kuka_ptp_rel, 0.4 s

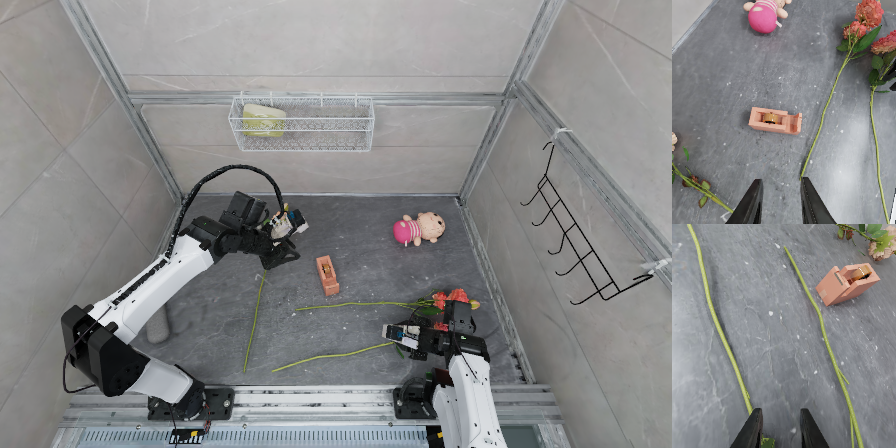R joints -13 38 17 -49 -48 -91, 153 -213 83, 41 67 -62, 90 -20 38, 28. L joints -30 86 83 -51 22 27, 302 56 249, 28 -61 -74, -90 -43 1, 30. Camera -138 -49 895, 64 -1 -77, 0 -100 1

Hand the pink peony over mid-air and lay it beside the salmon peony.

R: PTP_REL {A1 2.78, A2 -5.99, A3 -0.02, A4 1.11, A5 1.65, A6 10.22}
R: GRIP(28.4)
L: PTP_REL {A1 0.00, A2 0.00, A3 0.00, A4 0.09, A5 0.00, A6 0.00}
L: GRIP(30.2)
